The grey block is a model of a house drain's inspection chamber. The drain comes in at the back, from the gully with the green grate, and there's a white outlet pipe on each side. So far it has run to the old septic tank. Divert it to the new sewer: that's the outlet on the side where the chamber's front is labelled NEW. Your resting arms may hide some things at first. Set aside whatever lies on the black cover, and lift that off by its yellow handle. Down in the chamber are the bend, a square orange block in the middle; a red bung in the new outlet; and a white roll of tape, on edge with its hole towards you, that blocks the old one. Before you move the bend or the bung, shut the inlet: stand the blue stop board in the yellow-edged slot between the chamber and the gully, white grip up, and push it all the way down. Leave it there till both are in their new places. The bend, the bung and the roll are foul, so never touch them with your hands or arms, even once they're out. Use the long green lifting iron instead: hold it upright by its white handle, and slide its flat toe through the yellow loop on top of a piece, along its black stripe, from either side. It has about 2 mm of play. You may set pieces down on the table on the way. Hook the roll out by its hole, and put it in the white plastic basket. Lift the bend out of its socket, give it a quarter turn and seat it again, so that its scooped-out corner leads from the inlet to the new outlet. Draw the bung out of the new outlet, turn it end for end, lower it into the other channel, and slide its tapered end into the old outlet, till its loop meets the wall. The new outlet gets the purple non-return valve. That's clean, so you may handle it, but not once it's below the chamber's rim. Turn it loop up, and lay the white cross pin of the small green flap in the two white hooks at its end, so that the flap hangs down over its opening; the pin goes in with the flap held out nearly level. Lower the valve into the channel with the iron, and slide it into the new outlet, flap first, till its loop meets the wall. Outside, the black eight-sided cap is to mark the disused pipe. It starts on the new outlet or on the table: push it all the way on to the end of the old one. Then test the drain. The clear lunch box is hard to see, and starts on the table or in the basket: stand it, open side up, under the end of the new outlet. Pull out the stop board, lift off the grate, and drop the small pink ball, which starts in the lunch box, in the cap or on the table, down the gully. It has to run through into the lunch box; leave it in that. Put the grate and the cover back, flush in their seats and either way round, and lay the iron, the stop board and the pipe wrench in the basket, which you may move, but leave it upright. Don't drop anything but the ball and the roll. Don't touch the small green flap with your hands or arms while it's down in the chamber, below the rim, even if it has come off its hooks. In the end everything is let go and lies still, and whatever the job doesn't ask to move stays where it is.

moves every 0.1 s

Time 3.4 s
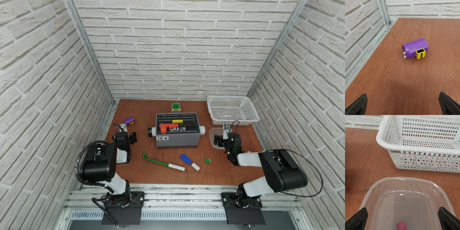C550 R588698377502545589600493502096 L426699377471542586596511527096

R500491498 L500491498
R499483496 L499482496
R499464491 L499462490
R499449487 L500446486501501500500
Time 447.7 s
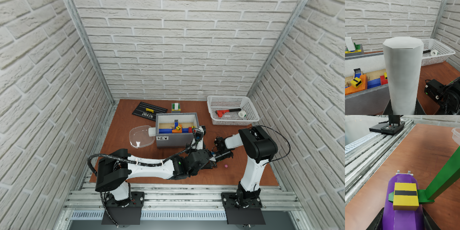C550 R544710328410534471468496595045 L540656343535518592594492466020

R506510488498498495500 L486509516501493508490
R506510488498498495500 L486509515501493508490
R506510488498498495500 L486509515501494508490
R506510488498498495500 L486509515501494508490
R506510488498498494500 L487509514501494508490
R506510488498498494500 L487509514501494509490
R506510489498498494500 L487509514501494509490
R506510489498498494500 L487509514501494509490
R506511488498498494500 L487509514501494509490
R506511488498498494500 L489509511501495508490
R506511488498498494500 L491509508501496508490
R506511489498498494500 L491509508501496508490
R506511488498498494500 L491509508501496509490
R506511488498498494500 L491509508501496508490
R506511488498498494500 L491509508501496508490
R506511489498498494500 L491509508501496509490
R506511489498498494500 L491509508501496509490
R506511489498498494500 L491509508501496508490
R506511488498498494500 L491509508501496508490
R506511488498498494500 L491509508501496508490
R506511488498498494500 L491509508501496509490
R506511489498498494500 L491509508501496509490
R506511489498498494500 L491509508501496508490
R506511488498498494500 L491509508501496509490
R506511488498498494500 L491509508501496509490
R506511488498498494500 L491509508501496508490
R506511489498498494500 L491509508501496509490
R506511489498498494500 L491509508501496509490
R506511489499498494500 L491509508501496509490
R506511488498498494500 L491509508501496509490
R506511488498498494500 L491509508501496508490
R506511489498498494500 L491509508501496508490
R506511489499498494500 L491509508501496509490
R506511489498498494500 L491509508501496509490
R506511489498498494500 L491509508501496509490
R506511489498498494500 L491509508501496509490
R506511488498498494500 L491509508501496509490
R506511488498498494500 L491509508501496508490
R506511488498498494500 L491509508501496509490
R506511489498498494500 L491509508501496509490
R506511489498498494500 L491509508501496509490
R506511489498498494500 L491509508501496509490
R506511488498498494500 L489505513501494508490
R506511488498498494500 L488502517501493507490
R506511488498498494500 L486503519501492507490
R506511489498498494500 L485503521501492507490
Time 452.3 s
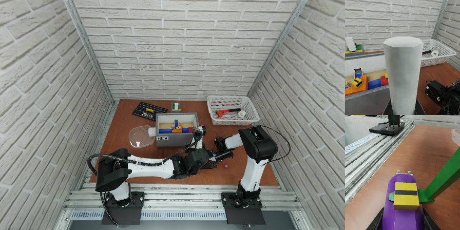C550 R543710328410533471468496595045 L540656344534518592594492467020

R506511488498498494500 L484503523501491507490
R506511488499498494500 L483504524501491508490
R506511487498498494500 L482504525501491508490
R507511487498497494500 L482505526501491509490
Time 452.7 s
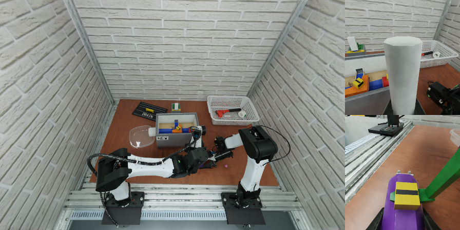C550 R543709328410533472469496595046 L539656345532518593595490469020

R507512486498497494500 L482506525501491509490
R507512486498497493500 L483508524501491510490
R507513484498497493500 L486512521501492511490
R508513484498497493500 L487514520500493512490
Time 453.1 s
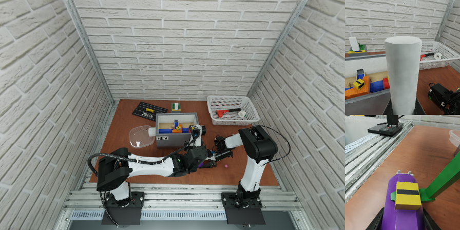C550 R543709329410533472469496595046 L538656347531517593595489470020

R508513484498497493500 L488515518500493513490
R507512484498497494500 L489516516500493514490
R507512485498497494500 L489516516500494514490
R507511485498497494500 L488515516500494514490
